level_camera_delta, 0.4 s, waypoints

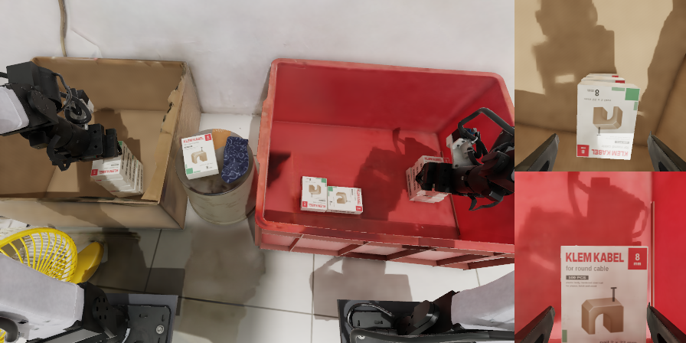R 446 629 273, 4 92 40, 99 0 -11, 84. L -359 553 304, -3 97 25, 99 -1 17, 83. Camera 730, 0 90 43, 100 0 0

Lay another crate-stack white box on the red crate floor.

R501500500500500500470 L500500500500500500501
